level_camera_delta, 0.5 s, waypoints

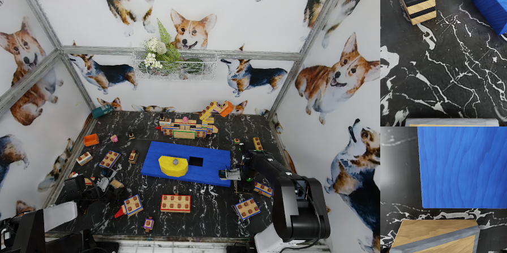R 256 772 317, 0 100 0, 12 0 99, 83. L -331 786 316, 41 63 66, 85 -1 -53, 85. Camera 803, 2 76 65, 100 -2 0

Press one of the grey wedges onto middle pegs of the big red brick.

R500515497500500500501 L500499501500499500501
